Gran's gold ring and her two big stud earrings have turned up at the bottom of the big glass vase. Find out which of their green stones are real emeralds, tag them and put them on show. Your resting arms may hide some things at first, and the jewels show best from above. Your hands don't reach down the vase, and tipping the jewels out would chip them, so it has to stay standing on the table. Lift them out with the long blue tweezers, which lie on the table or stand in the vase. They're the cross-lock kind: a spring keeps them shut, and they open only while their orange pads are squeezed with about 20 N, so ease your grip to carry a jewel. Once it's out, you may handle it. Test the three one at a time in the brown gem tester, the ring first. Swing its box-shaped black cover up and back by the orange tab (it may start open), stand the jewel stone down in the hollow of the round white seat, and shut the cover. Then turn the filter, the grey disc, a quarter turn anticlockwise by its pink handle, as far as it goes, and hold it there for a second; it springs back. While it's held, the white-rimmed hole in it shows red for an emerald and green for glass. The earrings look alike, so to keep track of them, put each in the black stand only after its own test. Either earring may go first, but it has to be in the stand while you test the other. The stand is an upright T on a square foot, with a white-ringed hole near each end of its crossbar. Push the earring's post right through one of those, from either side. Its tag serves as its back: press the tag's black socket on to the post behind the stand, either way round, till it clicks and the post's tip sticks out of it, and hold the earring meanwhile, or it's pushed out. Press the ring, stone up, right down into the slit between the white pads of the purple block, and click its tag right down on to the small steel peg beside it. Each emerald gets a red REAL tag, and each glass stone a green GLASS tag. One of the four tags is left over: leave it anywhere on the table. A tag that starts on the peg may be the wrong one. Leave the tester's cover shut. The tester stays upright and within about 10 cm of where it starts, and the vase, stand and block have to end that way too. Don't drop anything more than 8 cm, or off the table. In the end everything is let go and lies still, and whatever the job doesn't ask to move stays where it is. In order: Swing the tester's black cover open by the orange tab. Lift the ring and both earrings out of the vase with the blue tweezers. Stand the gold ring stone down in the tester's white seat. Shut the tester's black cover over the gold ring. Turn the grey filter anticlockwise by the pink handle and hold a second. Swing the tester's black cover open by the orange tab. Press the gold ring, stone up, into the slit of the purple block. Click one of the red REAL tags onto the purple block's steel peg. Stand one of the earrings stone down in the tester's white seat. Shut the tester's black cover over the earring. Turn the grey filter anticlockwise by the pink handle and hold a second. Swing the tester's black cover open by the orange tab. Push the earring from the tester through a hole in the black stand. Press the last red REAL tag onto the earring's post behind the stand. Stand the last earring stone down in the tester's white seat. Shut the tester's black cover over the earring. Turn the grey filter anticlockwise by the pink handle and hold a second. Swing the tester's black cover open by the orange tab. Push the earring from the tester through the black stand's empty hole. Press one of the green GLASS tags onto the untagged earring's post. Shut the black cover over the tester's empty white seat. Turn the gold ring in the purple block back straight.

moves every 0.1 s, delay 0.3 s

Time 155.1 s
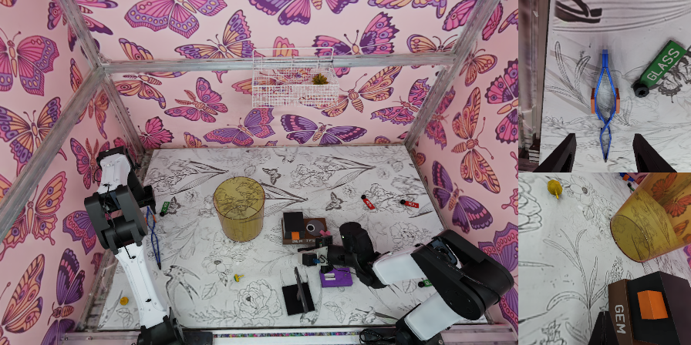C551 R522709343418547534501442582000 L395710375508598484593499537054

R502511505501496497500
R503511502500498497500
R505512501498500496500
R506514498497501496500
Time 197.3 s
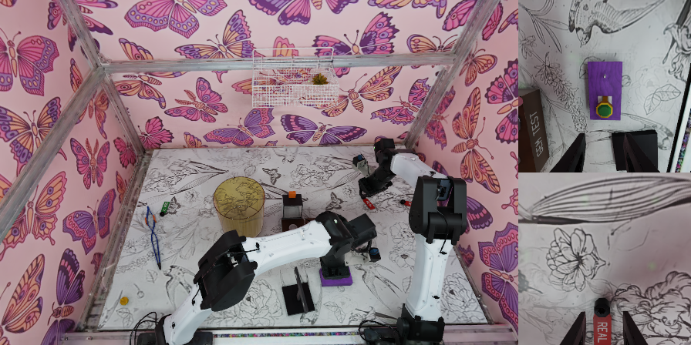C551 R590718401492598519590500543032 L544700323519598505503504400036

R499509495
R499508495
R499507495
R499507494
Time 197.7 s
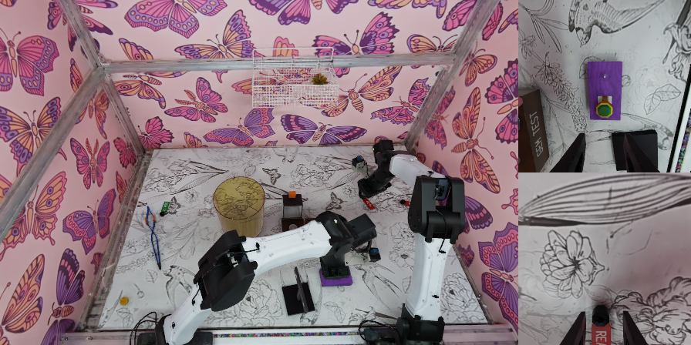C551 R590720401492598519590500543032 L544700323519598505503504400036

R499507494
R499506495
R500503497
hold
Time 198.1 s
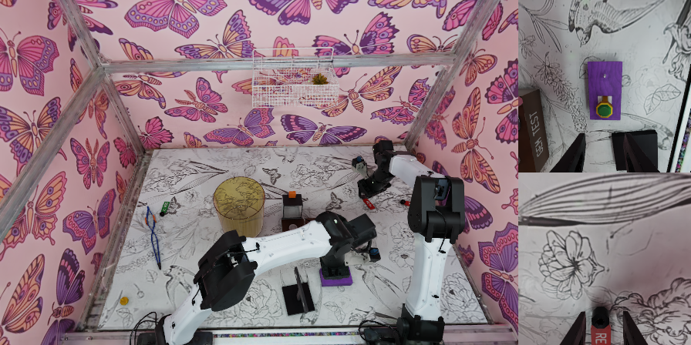C551 R590720401491598519590500543032 L544700323519598505503504400036

hold
hold
hold
R500499500500501500494
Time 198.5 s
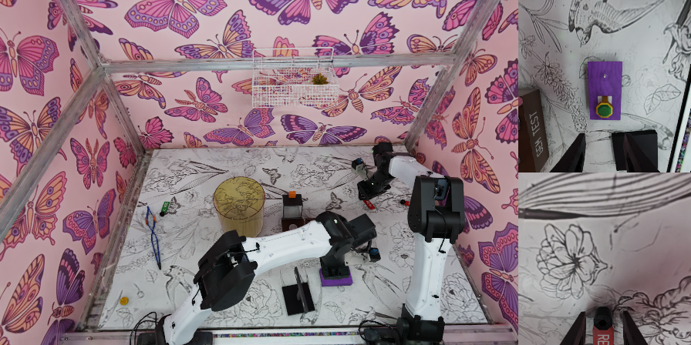C551 R590721400491598518590500543032 L544700323519598505503504400036

R500500500500501500494
R500499500500500500488
R500499500500501500488
R500499500500501500488
R500499500500501500490
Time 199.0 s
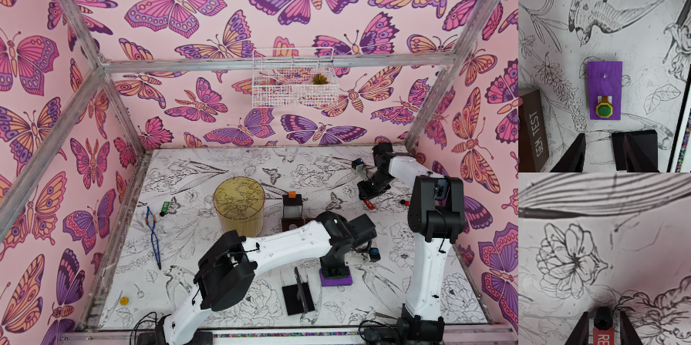C551 R590721400491598518590500543023 L544700323519598505503504400036

R500499500500500500491
R500499500500500500492
R500499500500500500495
R500499500500500500504
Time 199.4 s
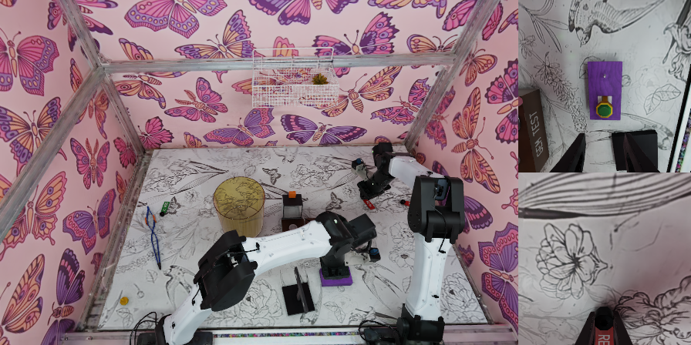C551 R590721400491598518591500542015 L544700323519598505503504400036

hold
hold
hold
hold
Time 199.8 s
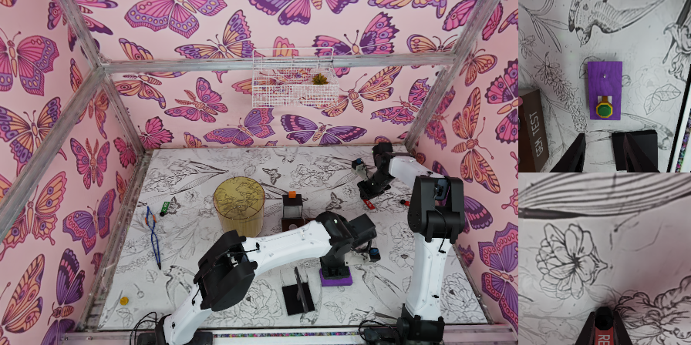C551 R590721400491598518591500542015 L544700323519598505503504400036

R500497500 L497496500
R500494500 L493493500
R498488496 L484483500
R497482492500499500500 L476472500
R493478484500498500500 L468458501
R491474477500497500500 L465447502502499496500
R489472477502496500500 L467448501502499496500
R484474473503494500500 L465459500502500497500
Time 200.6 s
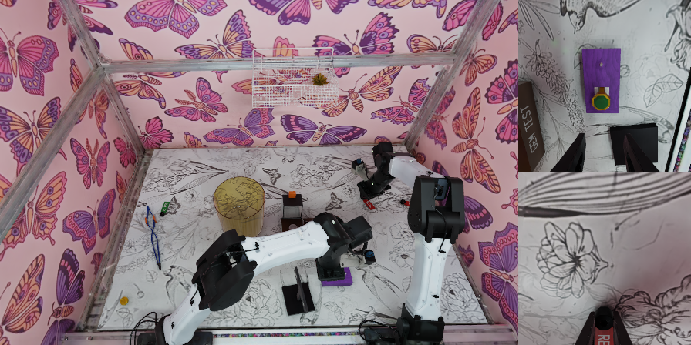C551 R589721399491598516591501542015 L539701323515599503502503400036

R481479468503493500500 L462470499
R481482467503493500500 L460476498
R480483469505492500500 L461480499
R480483470506492500500 L462484499
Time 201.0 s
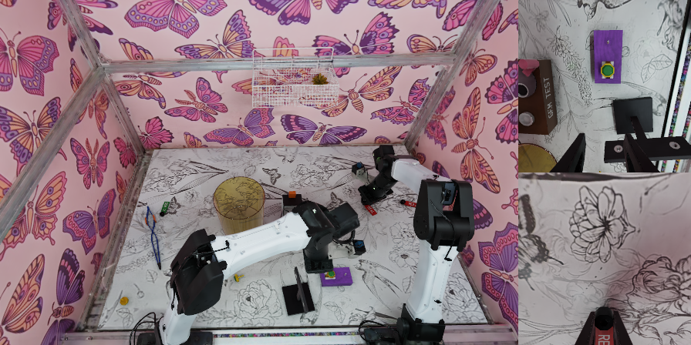C551 R586717387491599513589503545015 L529689323517598505503504400036

R480484469506491500500 L461488499
R480484469506491500500 L468491501502501497500
R480485469506491500500 L473493502502501496500
R480486467505491500500 L477496502502501495500
